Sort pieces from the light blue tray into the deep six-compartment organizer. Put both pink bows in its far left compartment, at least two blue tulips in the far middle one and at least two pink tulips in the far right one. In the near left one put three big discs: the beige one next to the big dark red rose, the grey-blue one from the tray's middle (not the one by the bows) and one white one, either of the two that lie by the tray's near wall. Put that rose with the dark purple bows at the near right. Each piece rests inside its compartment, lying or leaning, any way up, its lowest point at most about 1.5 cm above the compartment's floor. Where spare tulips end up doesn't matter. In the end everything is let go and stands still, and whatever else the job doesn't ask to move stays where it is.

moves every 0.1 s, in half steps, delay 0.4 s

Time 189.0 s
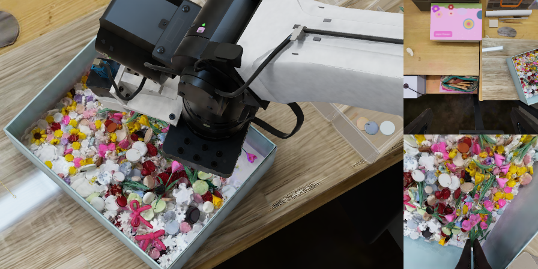C572 R503699316494600501533501594005 L431634274476589539585500552095

R500490503
R500480503
R499450502
R498420503
R523404523501496498500
R555404537498494493500
R587440544494490485500
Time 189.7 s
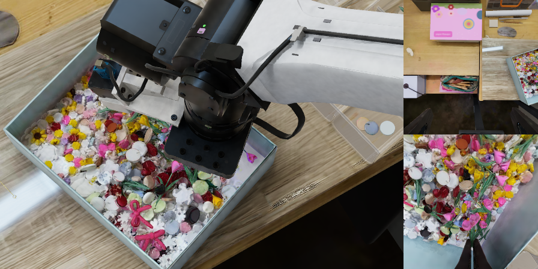C572 R504699316495600501533500594005 L431634274476589539585500552095

R597468541492486481500
R592488535493482480500
R561492519495484486500
R559492522496484489500
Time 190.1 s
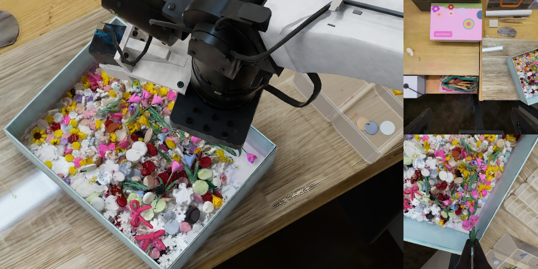C572 R507686321494600503533499594005 L431634274476589539585500552095

R565492527496484489500
R580494533495482486500
R563496523494486488500
R563496520494484488500
